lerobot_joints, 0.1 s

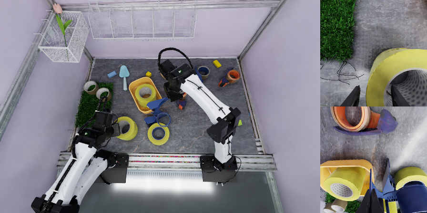R joints 38 119 122 -84 -2 106, 330 -32 177, 9 13 -99, -92 -37 -13, 3. L joints -13 45 34 -58 -8 -21, 171 285 91, 36 5 -93, 15 -99 1, 46. Camera 0 0 851, 38 3 -93, 2 -100 -3
{"right_j1.pos": 38.3, "right_j2.pos": 119.2, "right_j3.pos": 121.5, "right_j4.pos": -83.7, "right_j5.pos": -2.4, "right_j6.pos": 105.7, "right_grip.pos": 3, "left_j1.pos": -13.2, "left_j2.pos": 45.3, "left_j3.pos": 34.0, "left_j4.pos": -58.2, "left_j5.pos": -7.7, "left_j6.pos": -21.0, "left_grip.pos": 50}

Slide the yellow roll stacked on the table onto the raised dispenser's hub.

{"right_j1.pos": 38.3, "right_j2.pos": 119.2, "right_j3.pos": 121.5, "right_j4.pos": -83.7, "right_j5.pos": -2.4, "right_j6.pos": 105.7, "right_grip.pos": 0, "left_j1.pos": -13.4, "left_j2.pos": 45.0, "left_j3.pos": 32.7, "left_j4.pos": -57.5, "left_j5.pos": -8.0, "left_j6.pos": -21.0, "left_grip.pos": 50}
